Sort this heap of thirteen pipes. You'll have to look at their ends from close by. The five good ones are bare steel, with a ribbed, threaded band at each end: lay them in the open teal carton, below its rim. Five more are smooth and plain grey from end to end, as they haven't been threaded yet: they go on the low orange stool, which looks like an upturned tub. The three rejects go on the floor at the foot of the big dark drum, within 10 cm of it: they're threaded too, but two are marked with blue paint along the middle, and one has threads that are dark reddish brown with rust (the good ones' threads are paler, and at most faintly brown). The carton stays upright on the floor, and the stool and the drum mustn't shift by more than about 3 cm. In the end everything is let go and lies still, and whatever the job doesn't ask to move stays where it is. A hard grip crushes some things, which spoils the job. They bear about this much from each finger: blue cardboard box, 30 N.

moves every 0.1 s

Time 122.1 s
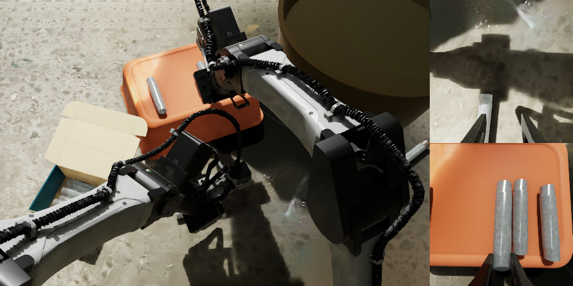C559 R502646374481585549592499538019 L505665312548586518539497408039

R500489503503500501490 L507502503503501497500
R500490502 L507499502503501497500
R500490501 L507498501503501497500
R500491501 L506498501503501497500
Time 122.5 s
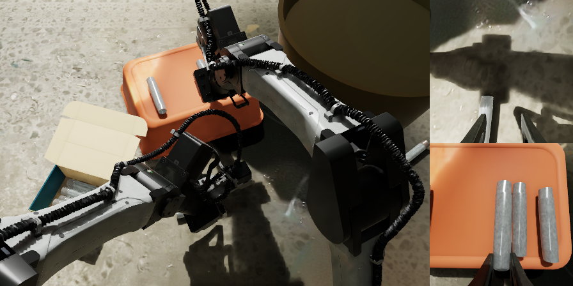C559 R502645375481584550593498538019 L506665313548586518539497408039

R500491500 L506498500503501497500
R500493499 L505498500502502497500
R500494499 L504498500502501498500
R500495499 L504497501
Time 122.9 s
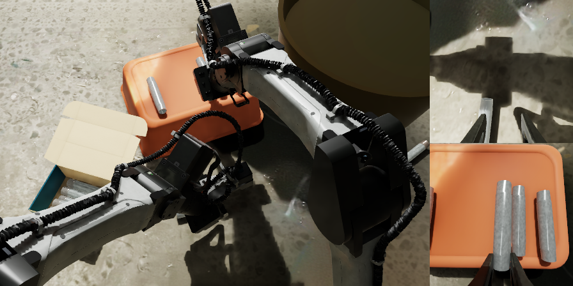C559 R502644375480583551593499538019 L506666313549585519539498408039

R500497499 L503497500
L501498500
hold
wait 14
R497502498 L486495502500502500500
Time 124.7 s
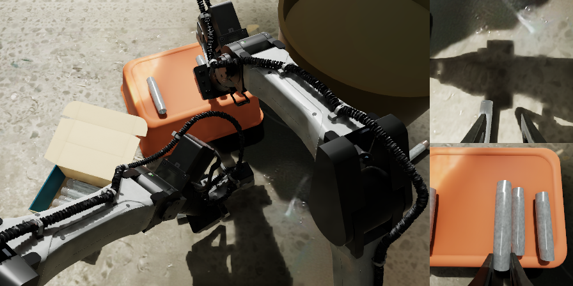C559 R502643375480583552593499538019 L507665313550584520538499408039

R493503497 L472491505500504500500
R494503497 L473493503500504500500
R493507498501500500490 L468499500499507501500
R492511499 L465505495497510502500
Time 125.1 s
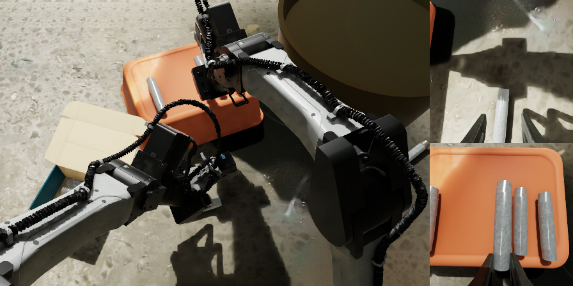C559 R501643374480583552592499538019 L500661317552582523539502408039

R494512500 L471507493496509503500
R495515501 L484513492497507502500
R496517503 L500520489497507501500
R497519503 L505526490497506501500
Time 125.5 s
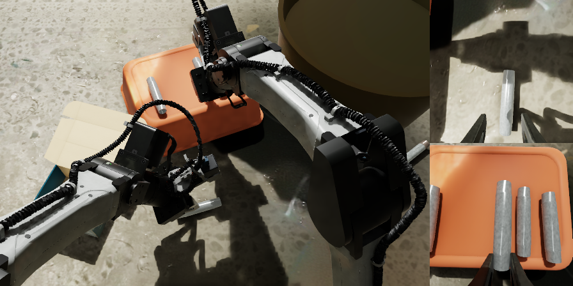C559 R500644374479583552592499539019 L492665316551584520536500407039

R497520504 L508527496498505500500
R497521504 L510528500499504500500
R497521504 L511526500499504499500
R497522503 L510522501500503499500
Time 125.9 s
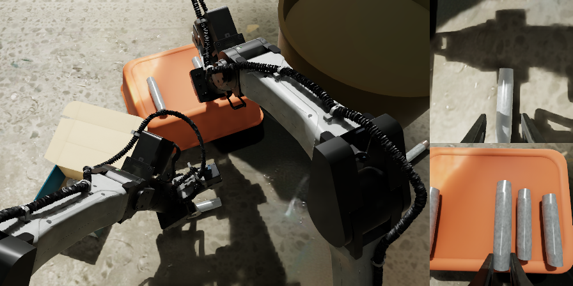C559 R500645375479582553592499539019 L493671316551584518535499406039

R497524503 L509518501
R498525503 L508516500
R498525503 L508515500
R498526502 L506513499
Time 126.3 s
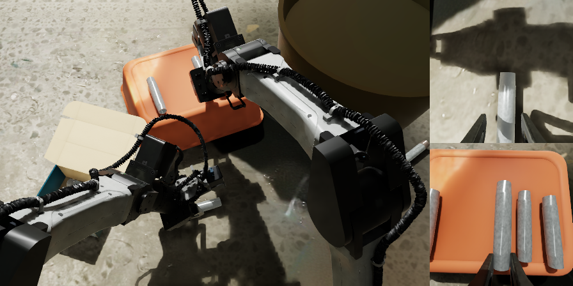C559 R499645375478581554592499539019 L494674316552584519534501406039

R498526501 L505511498
R498526501 L504510497
R498525501 L503510496497502501500
R498525501 L503510495497502501500
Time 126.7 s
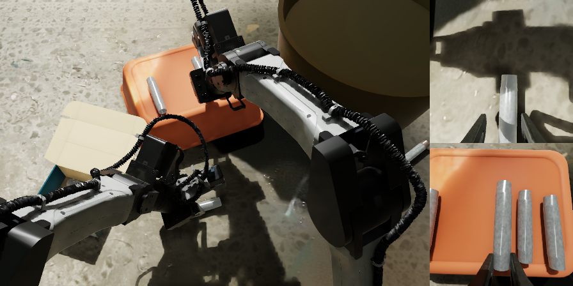C559 R499645375478581554592499539019 L495674317552583520534501406039

R498523501 L503510495497502501500
R499519501498501499514 L503508496498501500462
R500512501499501499510 L502504498499501500462
R501504501500501500508 L501501499499500500481
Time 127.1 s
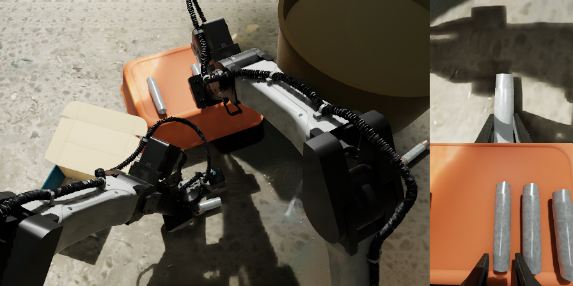C559 R499650376479582554592499538029 L495676316551584518533500405020

R501502500 L501501499499500500481
R502504497 L501501499499500500481
R502504497
R502490495 L499489503500500499490
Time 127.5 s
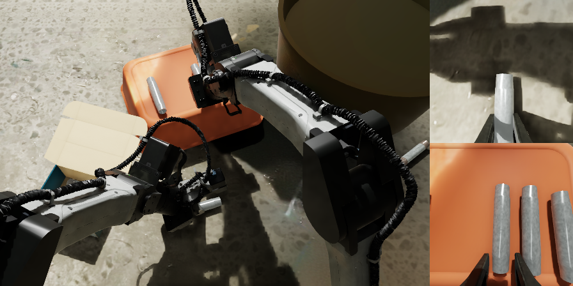C559 R499650376479581554593499538029 L495676316551584518533500405020

R502475495500500500500 L496478506501499499490
R515473487497500500510 L490467508500494501490
R527471481495500500510 L485458510500489503490
R531471478495500500506 L483455511501487503490
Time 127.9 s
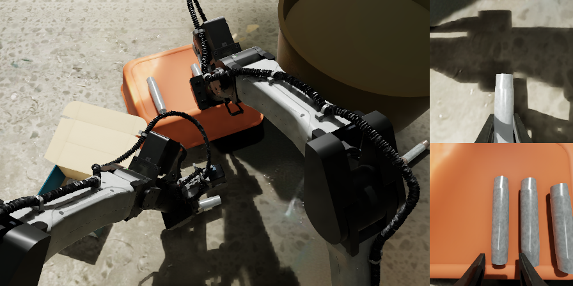C559 R501650374481584551593498537038 L495671316551585517535498406020

R538469473495499500500 L479458512501484504490
R543472469495498500500 L475465511498481506490
R543477465494497499500 L473467510497480507490
R542481463494496499500 L473466513498479506490
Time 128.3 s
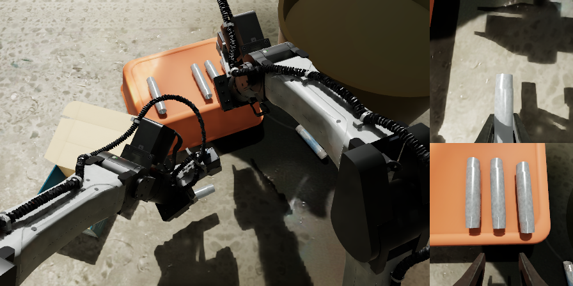C559 R512645369483586549594498535038 L492664318546586520545496411020

R539482462495496499500 L473464514498478506490
R538483461495496499500 L473465515499478505490
R537484460495496500500 L474466517499478505490
R536484460495496500500 L473467517500478505490
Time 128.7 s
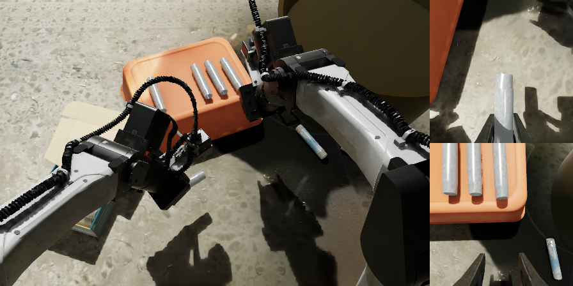C559 R524644361486588546594497534038 L488658321540589523560494420020

R536486459494495500500 L473467518500478505490
R534487457494495500500 L473467520501478505490
R532488455494495500500 L472468522501478505490
R531489453493495500500 L472469523501478506490
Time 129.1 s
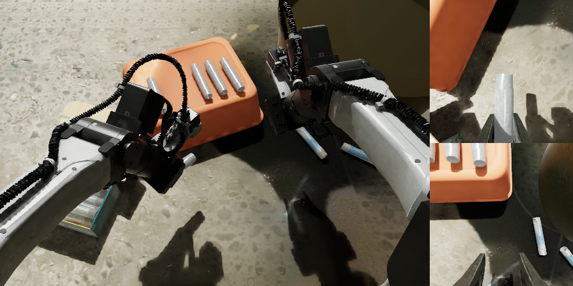C559 R538642351489590541594496534038 L483650327533590529574495433020

R521489463495495501500 L475477517500482506490
R520491461494496501500 L476481518500482506490
R520493457494496501500 L474482519499481506490
R525494450493496501500 L473478524500479506490
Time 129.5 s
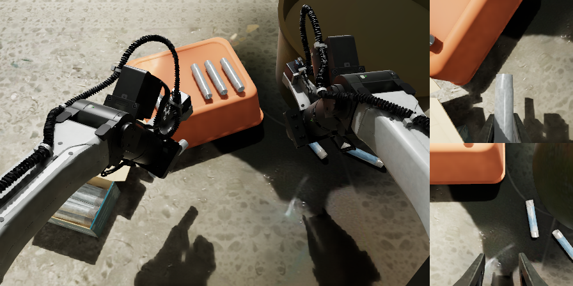C559 R546642342490592538594496535038 L480646332527591532583495444020

R519492459494496502500 L476479521502482505490
R515492458494496502500 L476480520502482505490
R513494454494495502500 L475481521502481505490
R516496445492496501500 L475479527502478506490
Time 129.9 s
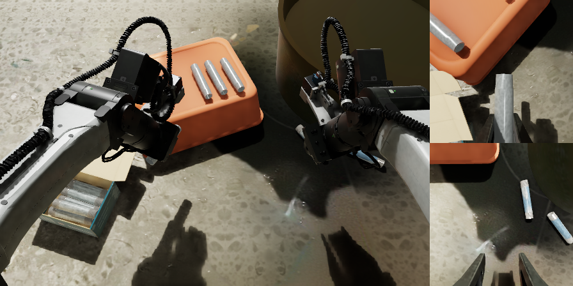C559 R553642333492594534594495535038 L478642338521591535590496456020

R511494454494496502500 L476481522503482505490
R505493453494496502500 L477480525503480505490
R501496449493496502500 L475479528503477505490
R500497450493496502500 L477479530504478505490
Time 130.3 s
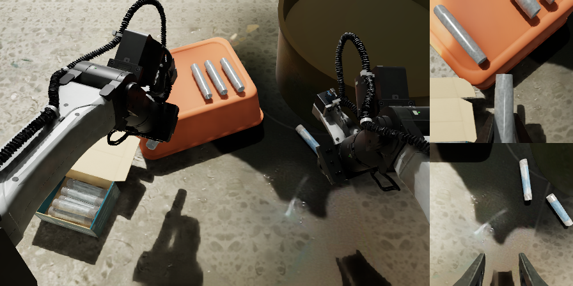C559 R557641325493594532593494536038 L477640344516591538595497468020

R500496461494497503500 L478479534505475506490
R498497474495497503500 L478479537505472506490
R497499481495497503500 L483480544506469505490
R496498483496498503500 L486482545507467505490
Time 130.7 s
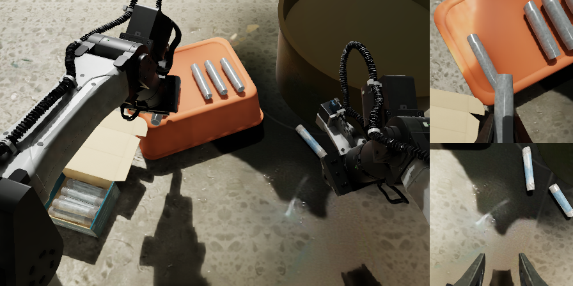C559 R558640319494595530593495536038 L476637356506590543599498489020

R497498484496498504500 L492486541508467505490
R497498484496498504500 L497489535508469505490
R497498486497498503500 L496489523507476505490
R496498489498498502500 L491492518507477505490
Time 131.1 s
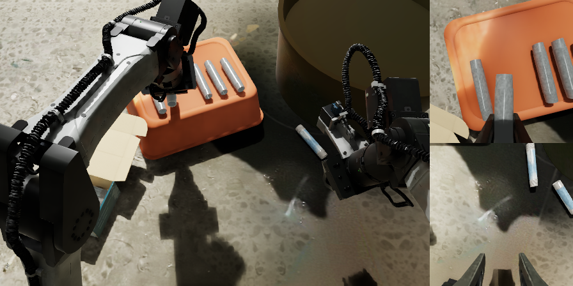C559 R557640316492596528593497538038 L480638370494588547599498516020

R497499493 L486493517507478505490
R499500497 L485493518507478504490
L487493517507481504490
L486490510505485505490
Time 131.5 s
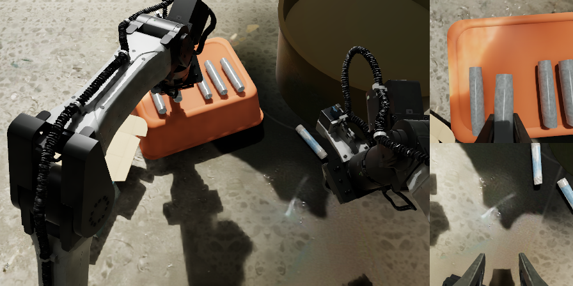C559 R557640315490596527592498539038 L480641374488587548595497530020

L485490506505490506490
L485491504504493506490
L485493504504494506490
L485496504504495506490
